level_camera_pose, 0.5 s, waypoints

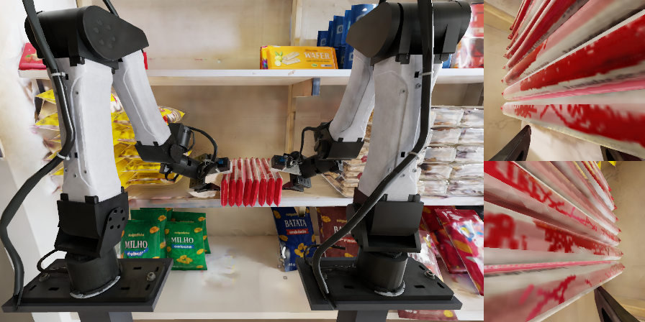R 126 245 622, -63 51 58, 1 -75 67, 65. L -78 247 625, 64 52 57, -2 75 -66, 65. Camera 298, 0 29 96, 100 1 0
R532561405437551558501425567065 L481562406564552557498575434065

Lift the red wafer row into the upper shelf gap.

R523553398428547551499425566064 L487552398572548551496575434064
